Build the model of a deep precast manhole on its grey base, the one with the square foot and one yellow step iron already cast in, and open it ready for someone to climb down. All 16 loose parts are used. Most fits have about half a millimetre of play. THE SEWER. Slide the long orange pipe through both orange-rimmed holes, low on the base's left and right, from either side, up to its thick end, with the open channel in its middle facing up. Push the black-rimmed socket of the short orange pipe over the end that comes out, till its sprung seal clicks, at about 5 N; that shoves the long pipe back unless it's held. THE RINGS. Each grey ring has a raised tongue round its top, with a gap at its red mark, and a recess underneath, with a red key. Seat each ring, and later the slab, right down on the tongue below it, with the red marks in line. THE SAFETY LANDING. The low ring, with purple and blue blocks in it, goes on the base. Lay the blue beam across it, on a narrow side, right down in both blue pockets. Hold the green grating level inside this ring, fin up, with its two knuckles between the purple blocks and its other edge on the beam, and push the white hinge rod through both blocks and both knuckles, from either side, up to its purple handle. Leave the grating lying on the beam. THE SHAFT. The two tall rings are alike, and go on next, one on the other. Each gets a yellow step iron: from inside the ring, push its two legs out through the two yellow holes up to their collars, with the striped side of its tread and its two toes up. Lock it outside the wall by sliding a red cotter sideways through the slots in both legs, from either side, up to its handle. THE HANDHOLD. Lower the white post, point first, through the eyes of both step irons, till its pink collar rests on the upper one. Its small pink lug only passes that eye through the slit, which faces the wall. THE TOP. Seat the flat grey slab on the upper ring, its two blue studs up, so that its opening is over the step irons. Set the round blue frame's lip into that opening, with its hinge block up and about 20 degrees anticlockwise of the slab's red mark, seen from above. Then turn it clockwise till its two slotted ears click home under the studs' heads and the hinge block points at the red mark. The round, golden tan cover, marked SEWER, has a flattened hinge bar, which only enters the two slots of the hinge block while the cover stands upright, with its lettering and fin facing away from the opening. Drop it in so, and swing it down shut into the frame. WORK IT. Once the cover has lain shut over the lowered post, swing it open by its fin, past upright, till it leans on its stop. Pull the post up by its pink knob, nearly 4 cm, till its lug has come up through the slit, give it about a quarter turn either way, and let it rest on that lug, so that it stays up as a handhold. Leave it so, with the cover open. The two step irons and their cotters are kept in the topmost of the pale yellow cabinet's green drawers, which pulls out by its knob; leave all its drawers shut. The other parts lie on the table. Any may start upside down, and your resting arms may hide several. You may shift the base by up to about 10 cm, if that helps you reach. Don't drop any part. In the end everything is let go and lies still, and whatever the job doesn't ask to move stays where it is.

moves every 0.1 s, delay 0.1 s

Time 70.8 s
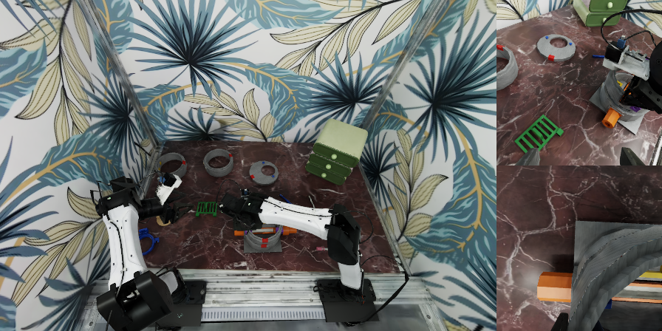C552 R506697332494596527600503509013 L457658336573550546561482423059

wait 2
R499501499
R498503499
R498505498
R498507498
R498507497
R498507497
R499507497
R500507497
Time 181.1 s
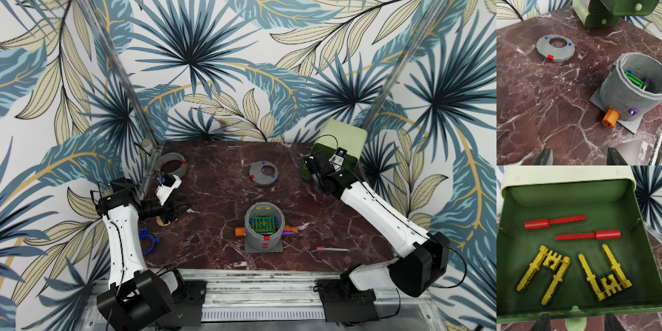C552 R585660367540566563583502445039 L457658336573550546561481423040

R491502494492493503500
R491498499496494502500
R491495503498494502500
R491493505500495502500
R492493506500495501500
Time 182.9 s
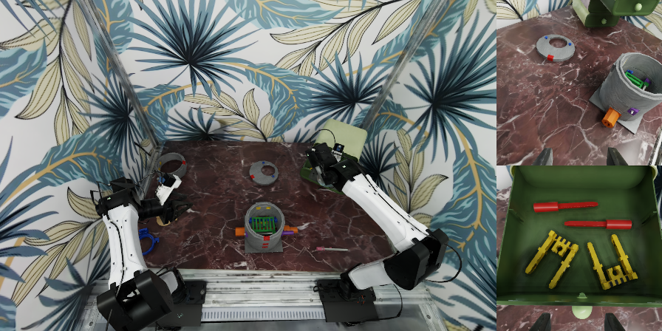C552 R582658368532574559588499453039 L457658336573550546561481423040

R506493515472469493500
R507496513468462493500
R507501509467457495500
R505507504468454497500
R504521503470453500500
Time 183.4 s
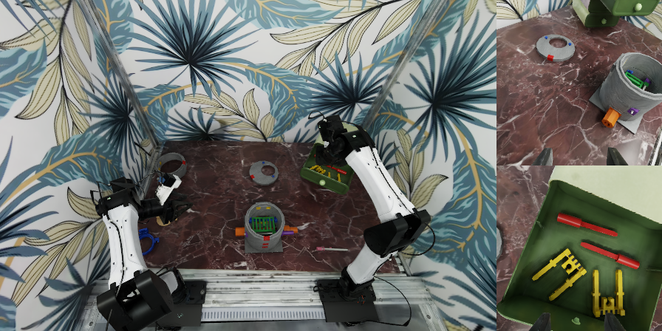C552 R584652380519586547598485489039 L457658336573550546561481423040

R502530505473453503500
R501541507477458505500
R499546510481463507500
R497538505486473507500
R496526502491482506500
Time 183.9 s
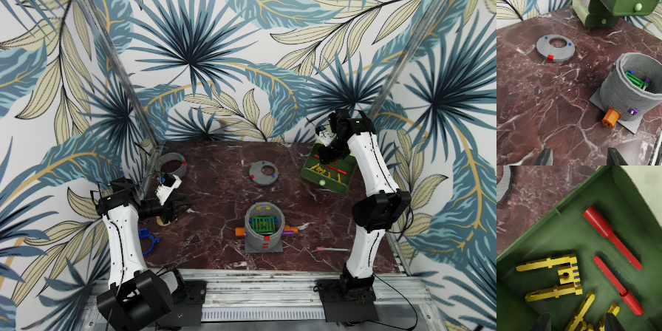C552 R588664387501597526592489538039 L457658336573550546561481423040

R495513498495489505500
R496505497497494504500
R498505496497497503500
R499505497497498503500
R499504497497499503500
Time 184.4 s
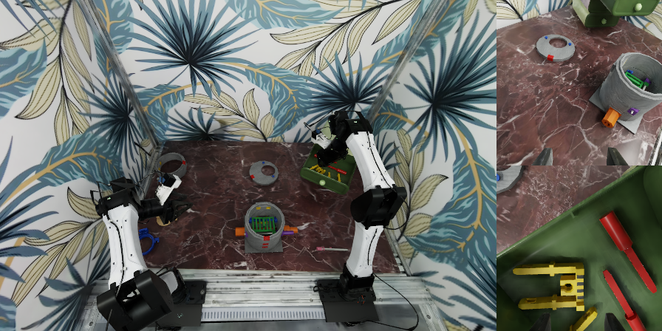C552 R587667388496598522587493549039 L457658336573550546561481423040

R499505497497500503500
R500505496497500503500
R500505496497500502500
R499505496497500501500
R500504496
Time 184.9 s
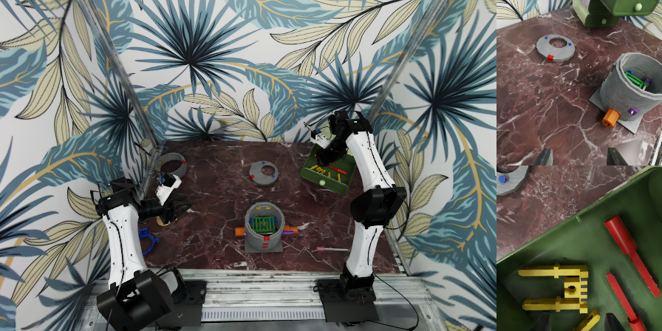C552 R586667388494597522586494550039 L457658336573550546561481423040

R501504497
R501503498
R501502499
hold
hold
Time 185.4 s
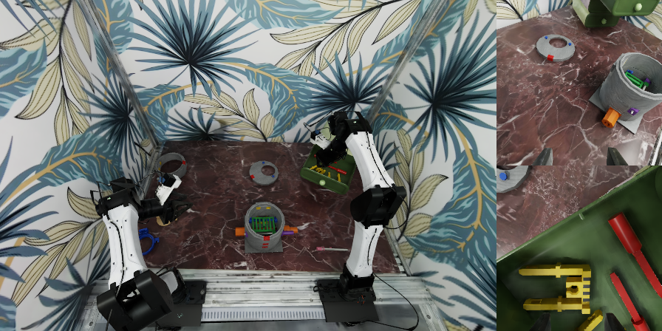C552 R586668387493598520586496550039 L457658336573550546561481423040

hold
R501507500499500500500
R500511501498500500500
R500513502498501500500
R500507504
R499506505500500500500
R499505505
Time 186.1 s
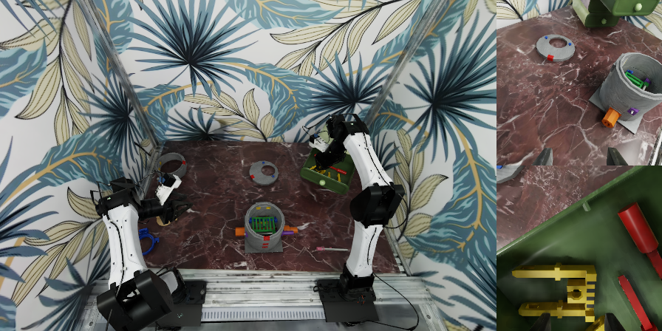C552 R587673386494599515586498550039 L457658336573550546561481423040

R499506506500500500500
R499506505
R500507505500501500500
R500505504
R500502504
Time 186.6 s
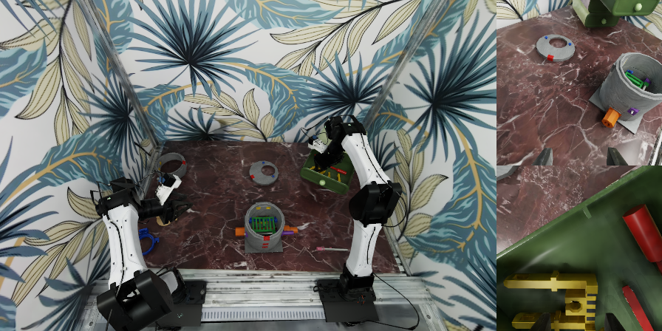C552 R587676387494599513586499550039 L457658336573550546561481423040

R499500504
R500499504
R500499504
R500498503
R500498503
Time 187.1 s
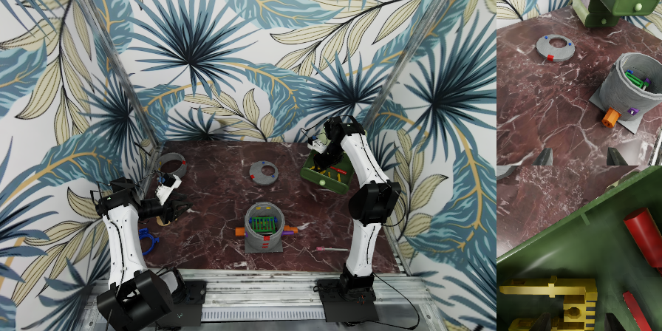C552 R586677387494599513586499550039 L457658336573550546561481423040

R500498502
R500498501
R500498501
R500498500
R500498500
R500498500
R500498500
R500498500
R500498500
R500498500
R500498501
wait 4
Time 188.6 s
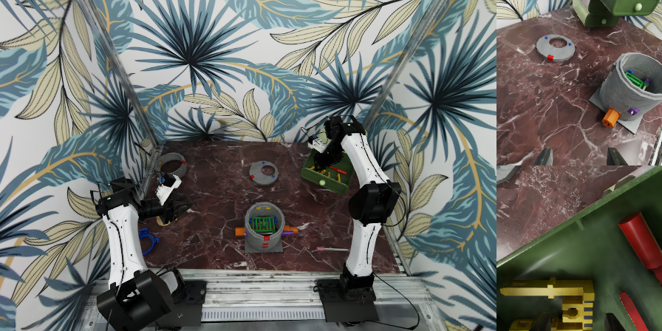C552 R586676388494599514587498550039 L457658336573550546561481424040

hold
R500503500
R499506500
R499507500
R499510499
R500511499
R500510499
R500506498
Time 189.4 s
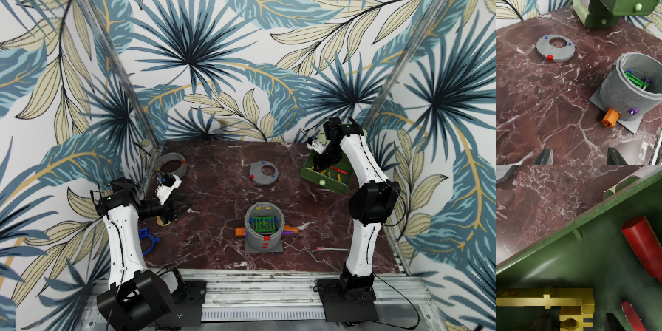C552 R586679389494599514587498550039 L457658336573550546561481423040

R500503498
R500502497
R500502497
R500502496
R500501497
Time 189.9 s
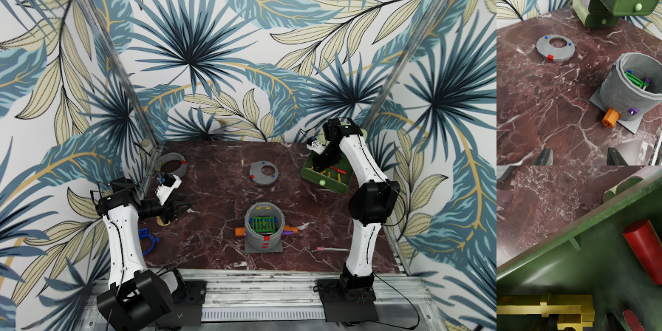C552 R586680389494599514587498550039 L457658336573550546561481423040

R501499498
R500498498
R500498498
R500498499
R501498499
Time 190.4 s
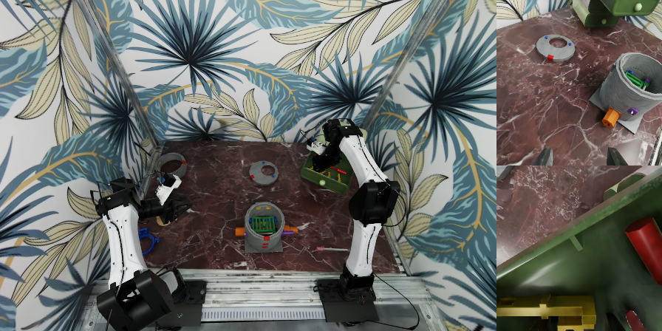C552 R586680389494599514587498550039 L457658336573550546561481424040

R500498499
R500498499
R500498500
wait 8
R500498501
hold
hold
hold
hold
hold
hold
R500500500500500500461
R500500500500500500461
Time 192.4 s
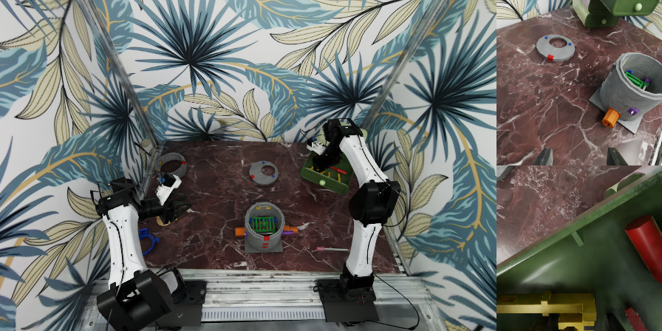C552 R586680389494599514587498550031 L457658336573550546561481424040

R500500500500500500477
R500500500500500500477
R500500500500500500477
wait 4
R500492501502500500490
R500484501503500500490
R501470503506499497490
R502460503509498494490
R503452505515496485490
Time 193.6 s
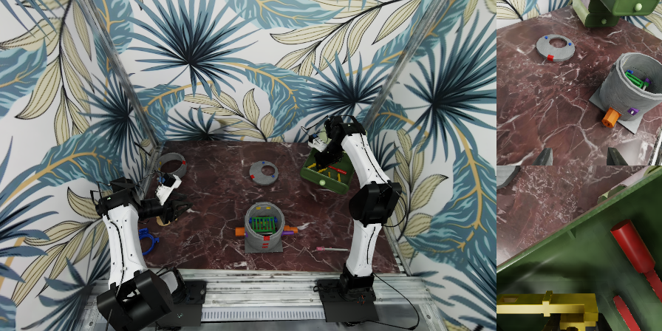C552 R587674390495598519587495549023 L457658336573550546561481424040

R502449505519494476490
R495447506523496473490
R491445510527499474490
R483456512526507488490
R475471511522512502490
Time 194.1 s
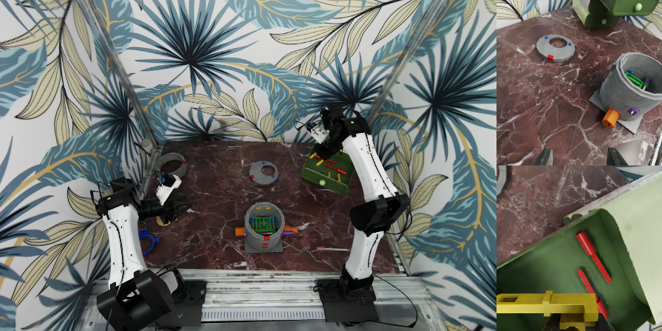C552 R583652390515588545579462548023 L457658336573550546561481424040

R459488509514517522490
R446498506509520536490
R433500500503521547490
R425497495499521554490
R424493489494520555490
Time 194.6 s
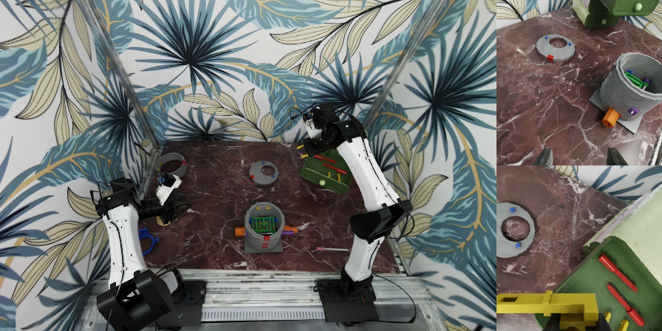C552 R567645389501583555595482526023 L457658336573550546561481424040

R425489485490520555490
R427490481484520552490
R428492480480519550490
R438510485477520538490
R447526491475520528490
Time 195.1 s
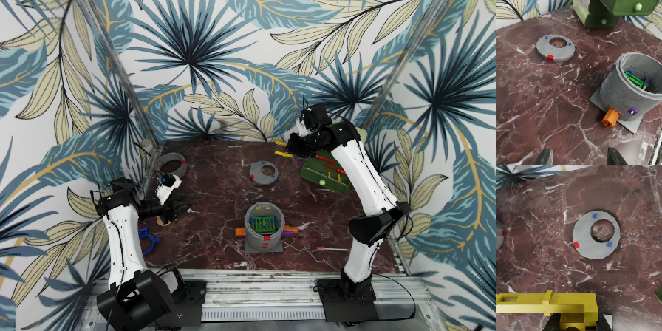C552 R543642381464580547591541500023 L457658336573550546561481424040

R460555498473523513490
R467582506471524502490
R475605507471526492490
R482614505473527485490
R490609499477527481490
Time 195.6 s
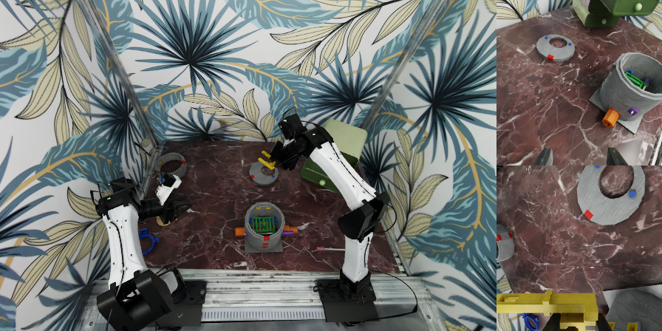C552 R530662378465589530581545462023 L457658336573550546561481424040

R495600496482526480490
R502598490485525477490
R507599486487524475490
R508591487491520478490
R509583488494516481490
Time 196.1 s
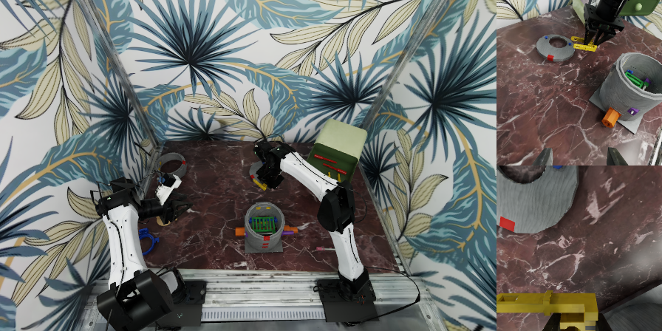C552 R528696374494599514573514433023 L457658336573550546561481424040

R509562492497510486490
R507545497499507491490
R505532499500504493490
R504527498499502494490
R505526496498501494490
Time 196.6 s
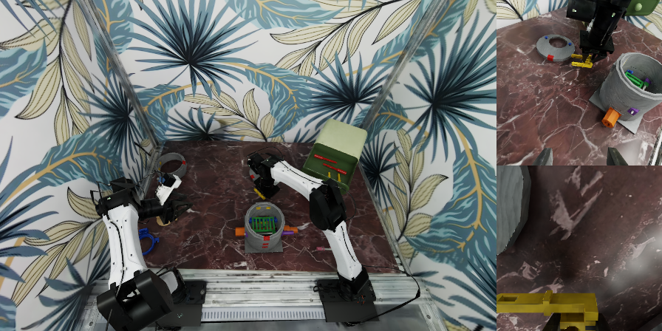C552 R529710373504599512565506425023 L457658336573550546561481424040

R505526494497500494490
R506526493497500494490
R506525492496500493490
R506525492496500493490
R505520493497500494490
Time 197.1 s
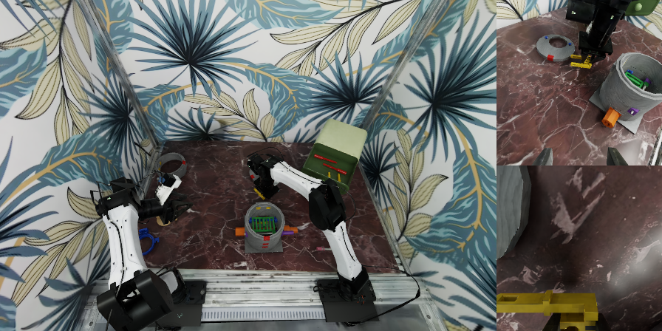C552 R529712373506599512565506424023 L457658336573550546561481424040

R503513494498499496490
R502504498
hold
hold
hold
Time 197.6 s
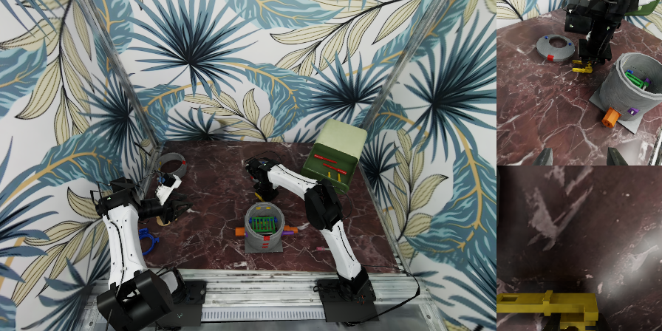C552 R530716371510599510565501424023 L457658336573550546561481424040

hold
R500502501
R500504501
R500507501
R501509499
R501511499
R501512499
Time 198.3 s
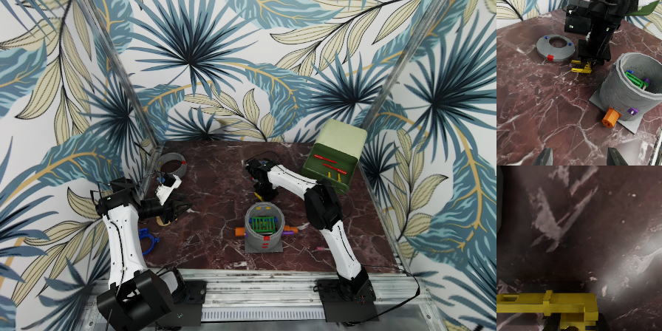C552 R530717372510599511565502424023 L457658336573550546561481424040

R501510499
R501507499
R501505499
R500500500
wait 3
R500500500500500500529
R500500500500500500529
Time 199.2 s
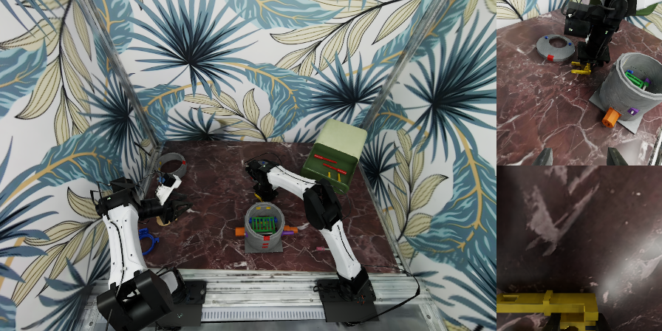C552 R530719372510599511565502424025 L457658336573550546561481424040

R500500500500500500524
hold
hold
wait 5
R499496500500500500516
R499492499500500500516
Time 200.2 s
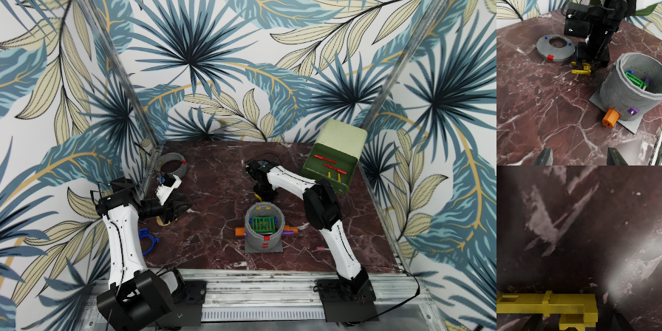C552 R530719372510599511565502424054 L457658336573550546561481424040

R498485499500500500508
R498480497
R498476496499494500500
R499474494499490500500
R500475494498479500500
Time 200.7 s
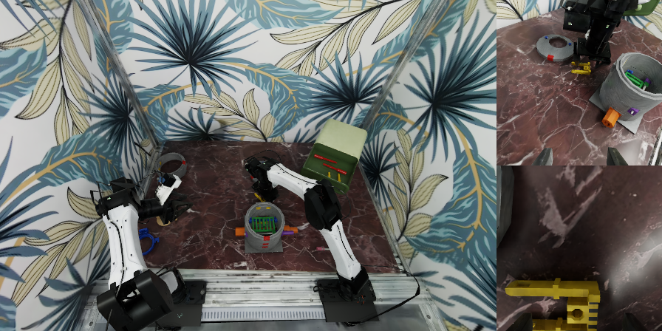C552 R529715372510599510567501426066 L457658336573550546561481424040

R501474495498470501500
R500472497498459503500
R500471498499451505500
R501475497499447505500
R502480498499446505500
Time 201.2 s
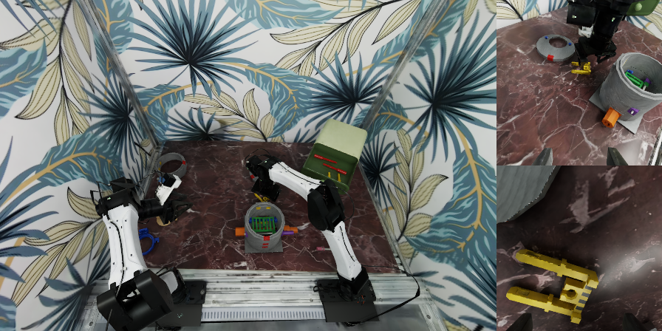C552 R530710370507599510591497458066 L457658336573550546561481424040

R500482500500444505500
R500482501501443505500
R499482501503443506500
R498482501504445506500
R497487502505450507500
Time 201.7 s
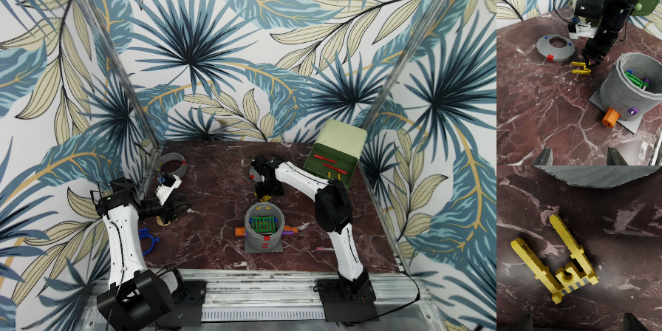C552 R532708369501600508597498523066 L457658336573550546561481424040

R495491503505455507500
R495496503504467506500
R494498504504477506500
R494495504504486506500
R495494503503492506500
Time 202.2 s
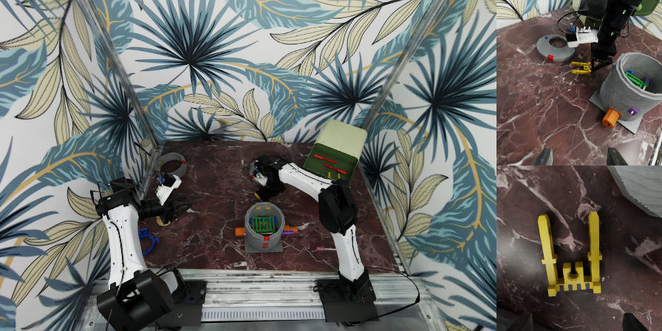C552 R532710369496600509579498562066 L457658336573550546561481424040

R495491503503496506500
R495490502502497506500
R496490502502498506500
R496490501501499506500
R496490501501499505500
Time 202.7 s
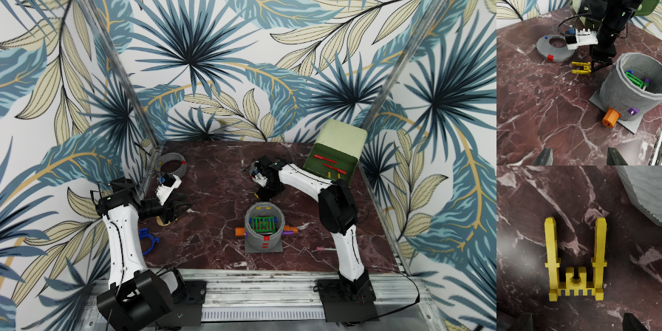C552 R532710369494599509575498566066 L457658336573550546561481424040

R497491502502500504500
R498495501
hold
hold
R501502500
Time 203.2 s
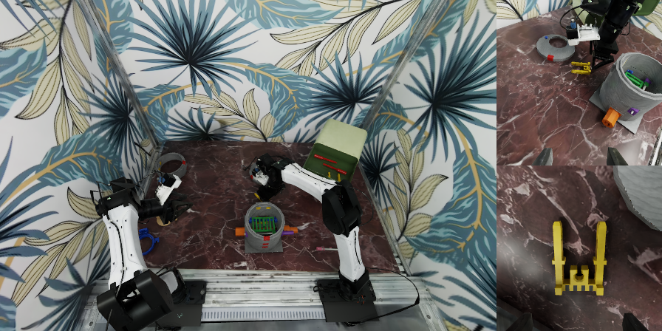C552 R531707370490599511575500566066 L457658336573550546561481424040

R501502499
R501502499
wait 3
R500505502
R499509502
R499512503
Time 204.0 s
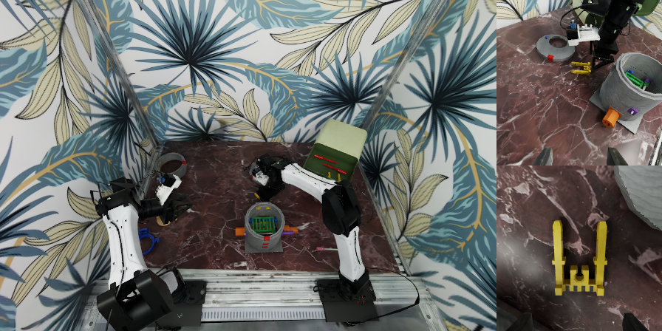C552 R531708370490599511575500566066 L457658336573550546561481424040

R499512502
R499514502
R499517501
R500520501
R500522501
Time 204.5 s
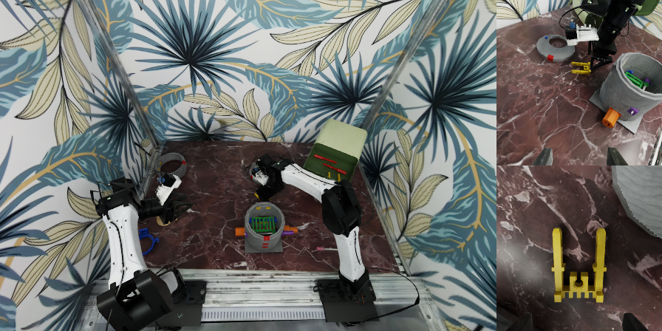C552 R530708371489599513575500566066 L457658336573550546561481424040

R500521500
R501518499
R501515499
R501514499
R501514499
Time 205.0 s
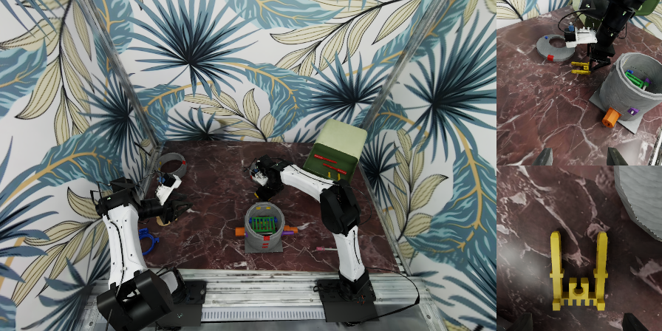C552 R530710371489599513575500566066 L457658336573550546561481424040

R501514499
R501512499
R501507499
hold
hold
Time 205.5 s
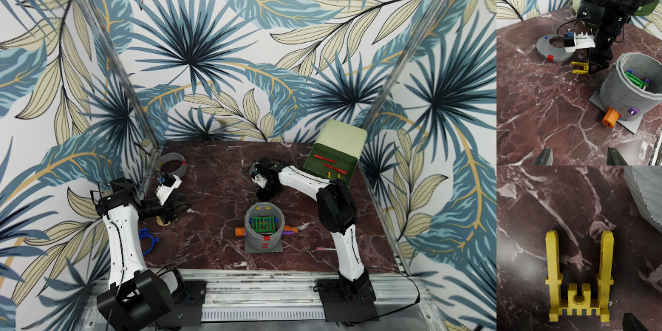C552 R530714370490599510575500566066 L457658336573550546561481424040

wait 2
R500503501
R500506501
R499508501
R500511500
R500513500
R500514500
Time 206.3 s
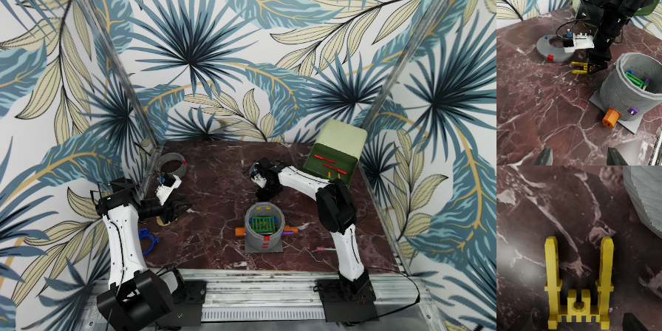C552 R530715371490599511575500566066 L457658336573550546561481424040

R500512500
R500508500
R500505500
R500504499
R501504499
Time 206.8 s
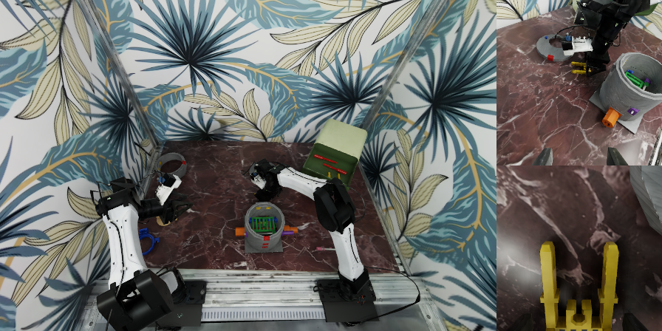C552 R529718371490599511575500566066 L457658336573550546561481424040

R501504499
R501503499
R501503499
hold
hold
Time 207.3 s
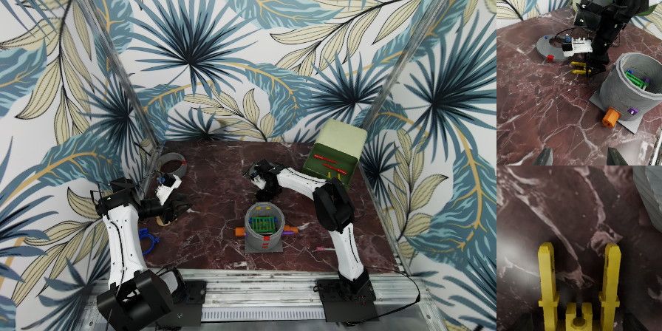C552 R529718371490599511575500566066 L457658336573550546561481424040

hold
hold
R500500499500501501460
R500500499500501501460
R500499500500501501460
R500499500500500500460
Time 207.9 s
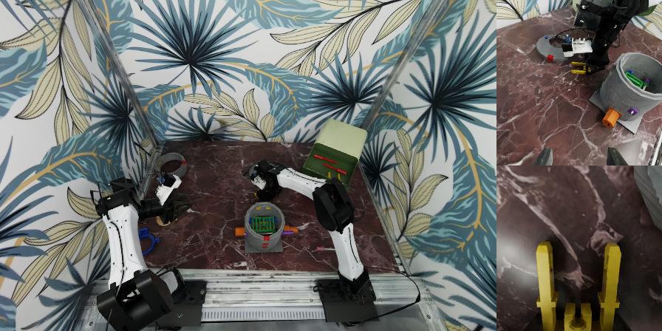C552 R530719371490599511575500566046 L457658336573550546561481424040

R500499500500500500460
R500499500500500500460
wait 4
R500490500
R500482501
R499460501
R499439502
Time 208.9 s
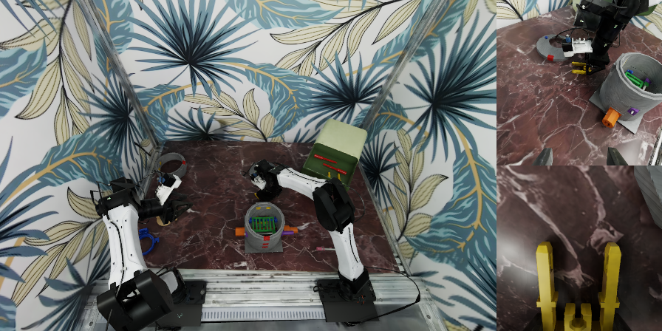C552 R530718371491599510575500566046 L457658336573550546561481424040

R499413501503500502490
R503396495503501502490
R505396480501503501490
R507404468499506500490
R502430449496513498490
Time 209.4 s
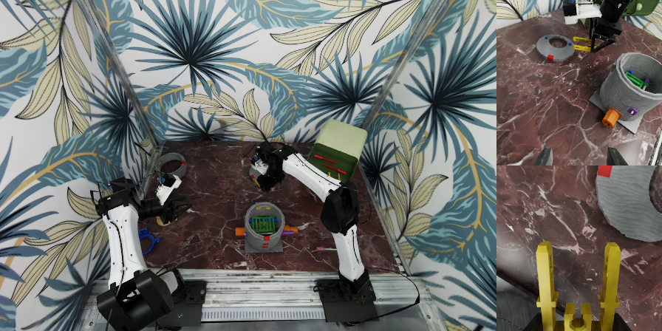C552 R529689373488598514577501564046 L457658336573550546561481424040

R492449435494519497490
R483466425495525497490
R480472425498531498490
R487483429500535499490
R494491433502537499490
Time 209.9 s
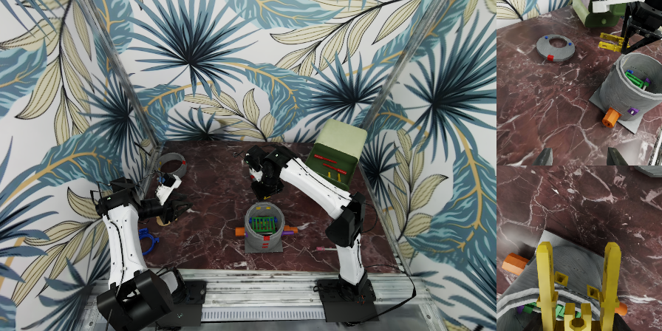C552 R522675348493599509589502545046 L457658336573550546561481424040

R502506444504535500490
R503515455506532502490
R502523474507524503490
R497526491508517505490
R493519504508511506490
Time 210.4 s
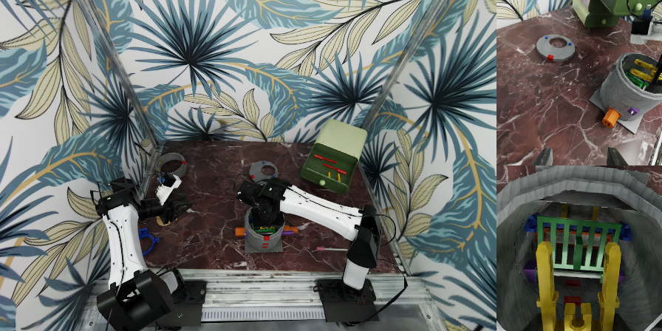C552 R525684324503600507599496513046 L457658336573550546561481424040

R492511509507506506490
R491498510507503506490
R493493508506501505490
R497492506506500503490
R499492505505500502490
